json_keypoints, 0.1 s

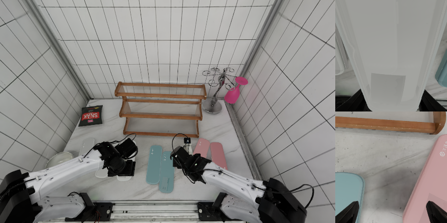R 236 -158 61, 60 -1 -80, -1 -100 0, 93. L 156 155 66, 1 -1 -100, 1 -100 1, 72. Camera -56 -59 791, 65 0 -76, -1 -100 0
{"right": {"points": [164.3, -157.1, 157.0, 236.6, -101.5, 60.8, 235.9, -214.1, 61.1]}, "left": {"points": [154.6, 156.3, 186.2, 156.4, 108.7, 66.9, 155.6, 200.8, 65.7]}}

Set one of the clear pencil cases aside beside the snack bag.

{"right": {"points": [163.2, -161.3, 155.6, 236.7, -106.6, 59.7, 235.0, -219.2, 60.3]}, "left": {"points": [159.1, 200.8, 193.1, 157.6, 175.2, 73.0, 158.5, 227.0, 73.1]}}
